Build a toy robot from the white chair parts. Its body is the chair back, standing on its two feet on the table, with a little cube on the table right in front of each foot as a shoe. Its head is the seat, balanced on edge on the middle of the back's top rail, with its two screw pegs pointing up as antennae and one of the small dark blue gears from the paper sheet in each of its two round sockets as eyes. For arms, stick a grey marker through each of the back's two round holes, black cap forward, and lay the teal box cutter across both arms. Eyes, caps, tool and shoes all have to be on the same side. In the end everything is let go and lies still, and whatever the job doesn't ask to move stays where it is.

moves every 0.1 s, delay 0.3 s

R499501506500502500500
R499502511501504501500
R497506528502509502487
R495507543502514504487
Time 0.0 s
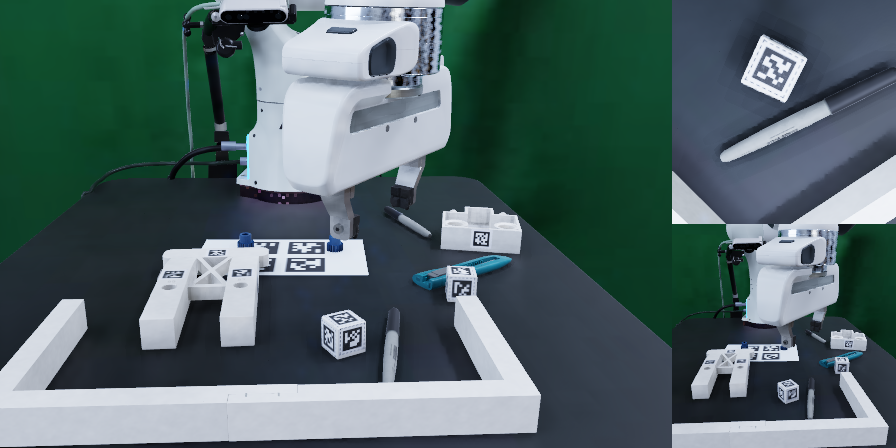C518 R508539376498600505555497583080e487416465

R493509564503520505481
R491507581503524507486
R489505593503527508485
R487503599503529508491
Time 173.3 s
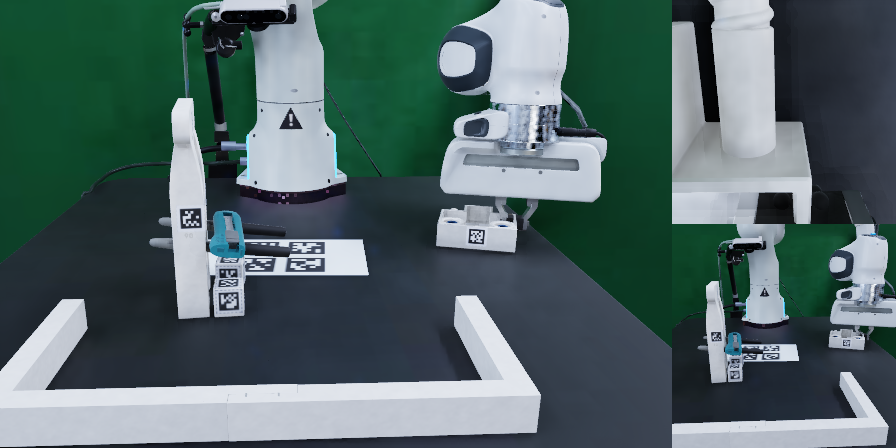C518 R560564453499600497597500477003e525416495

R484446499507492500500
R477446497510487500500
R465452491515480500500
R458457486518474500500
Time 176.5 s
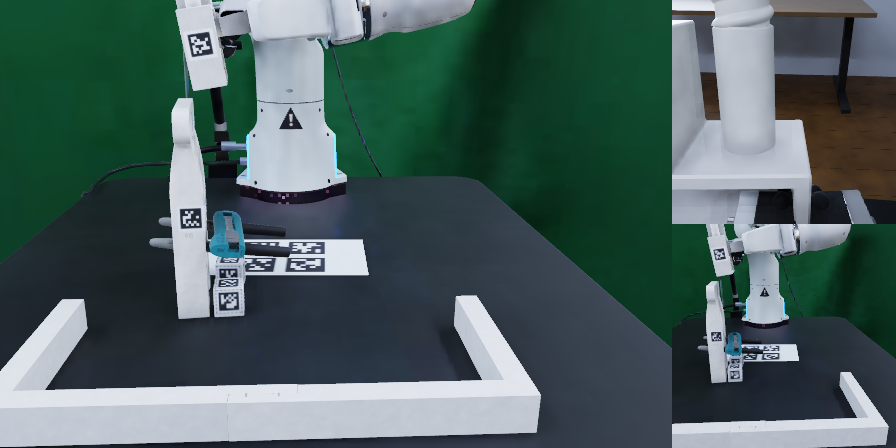C518 R464502421402515485484499599003e482401498

R496498481496497508500
R497496480496497506500
R498496481496497504500
R498496482496498504500
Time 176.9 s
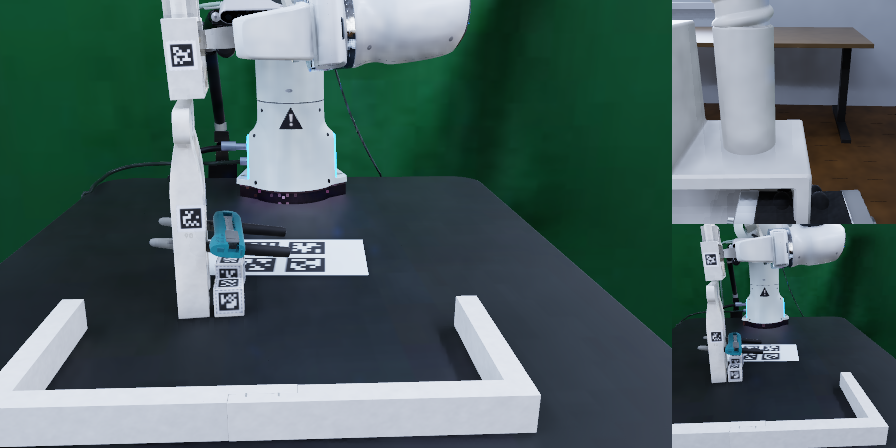C518 R462504421401507485484499599003e488402494

R498496482496498504500
R498496483496498504500
R498498485497498504500
R499500490498499503500
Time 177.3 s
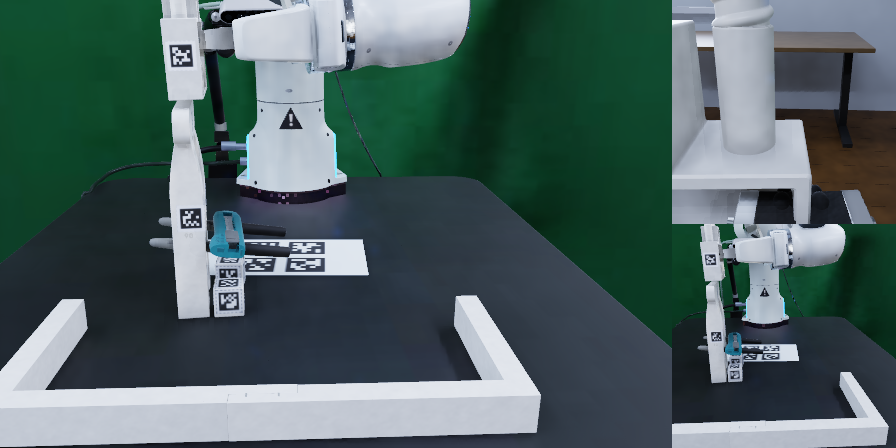C518 R461504420402506484484500599003e490403493

R500502494
R501502498
hold
hold
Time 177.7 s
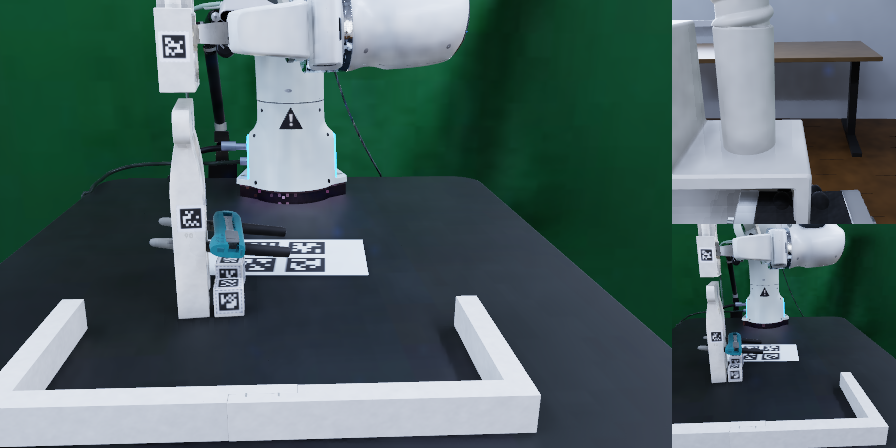C518 R461503417402502483483502598003e492403492

hold
hold
R501500502
R501500502
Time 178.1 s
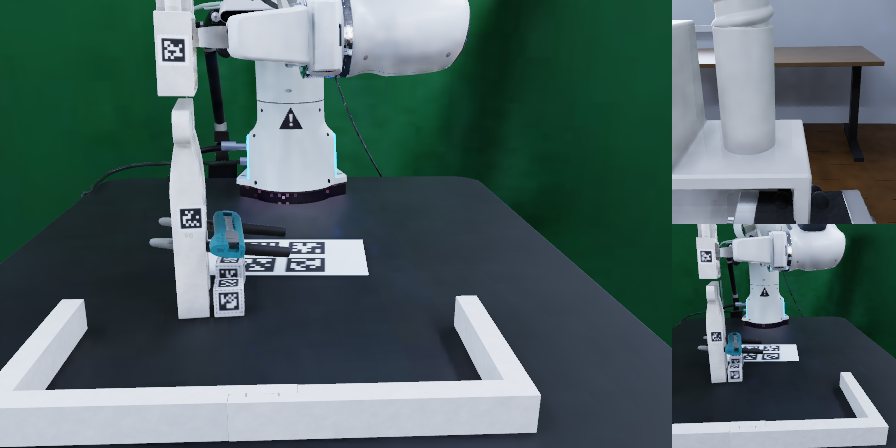C518 R461504416402502482482502598003e494404491

R501501503501500499500
R501502503502499498500
R501504504
R501505505503500499500
R500505505503500499500
R500505505
R499504505
R499504504
R499503504
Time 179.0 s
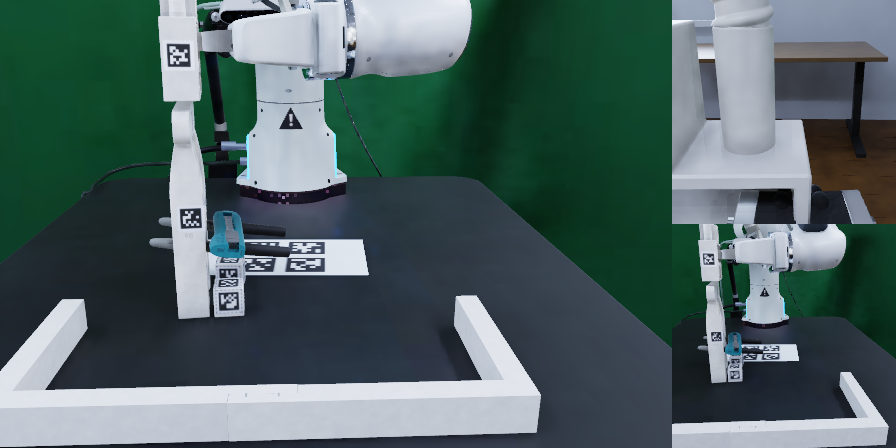C518 R462505416402503481481502598003e494404491

R499503504
R499502504
R499502504
R499502504
R500502503
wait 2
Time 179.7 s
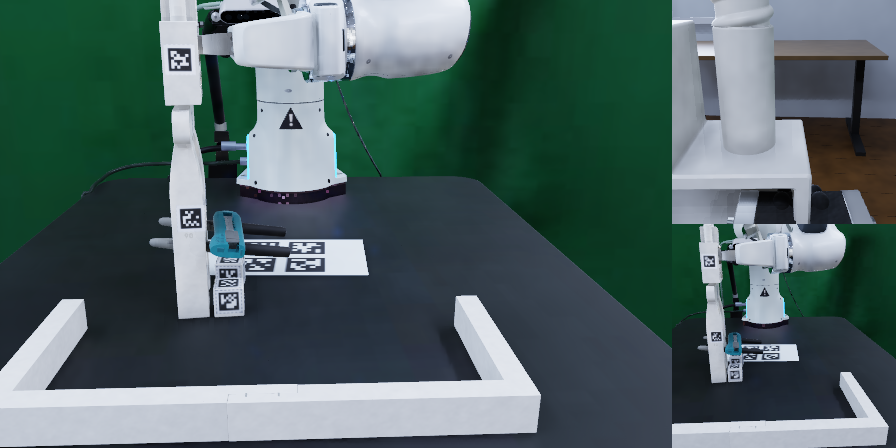C518 R461505417402503481481501598003e494404491

hold
hold
R500501500
R500502500
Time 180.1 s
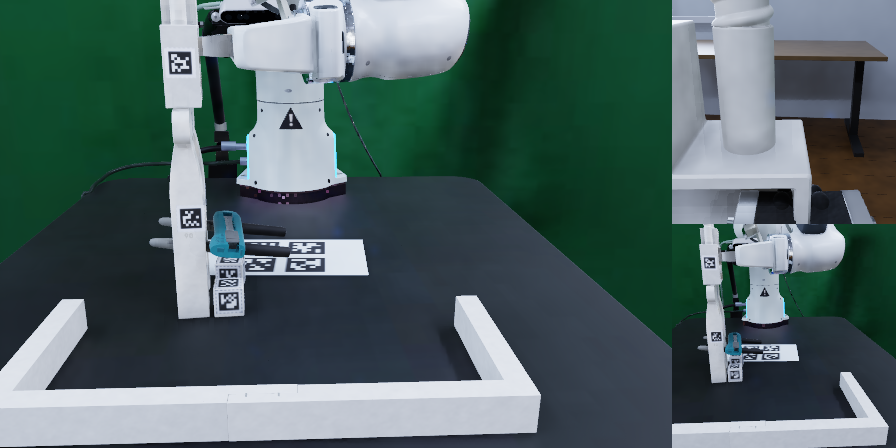C518 R461506417402503481481500598003e494404491

R500502500
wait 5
R500501499500500501540
R500501499500500501540
R500501499500500501540
R501500499500500500540
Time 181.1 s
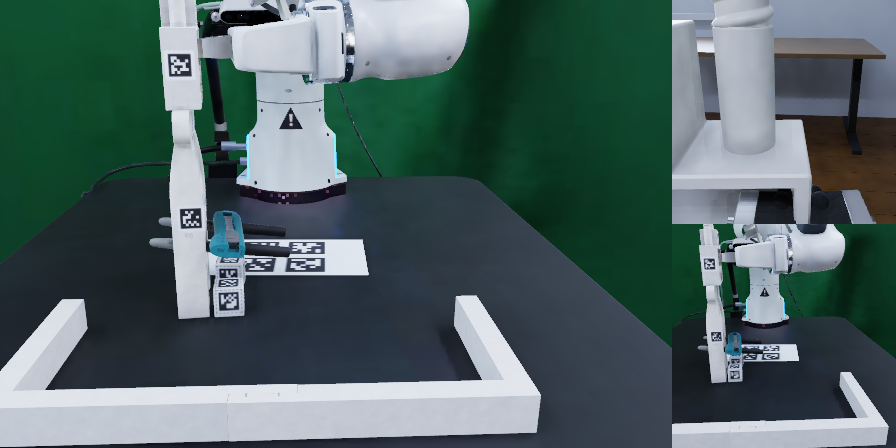C518 R461506417402504482482499598026e494404491

R501500499499500500527
R500500499499500500510
R500500500
hold
